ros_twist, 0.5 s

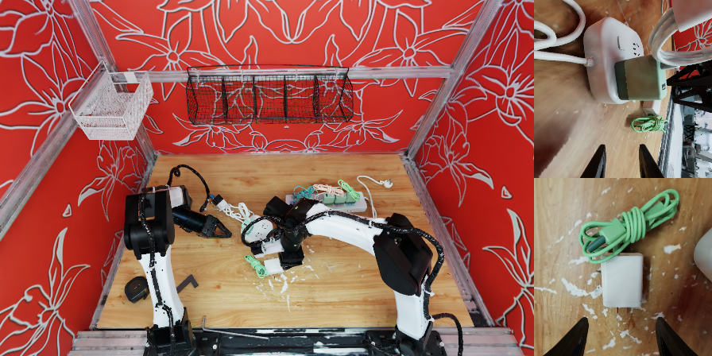R 233 19 63, -6 19 -98, 99 17 -3, 63. L 322 208 52, -14 -86 -50, -38 -42 82, 30. Camera -134 63 880, 65 1 -76, -1 -100 -1

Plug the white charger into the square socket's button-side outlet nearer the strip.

right_twist: {linear: {x: 0.000, y: 0.000, z: -0.001}, angular: {x: 0.01, y: 0.00, z: -0.01}}
right_gripper: {position: 0.064}
left_twist: {linear: {x: 0.000, y: 0.000, z: 0.000}, angular: {x: 0.00, y: 0.00, z: 0.00}}
left_gripper: {position: 0.030}
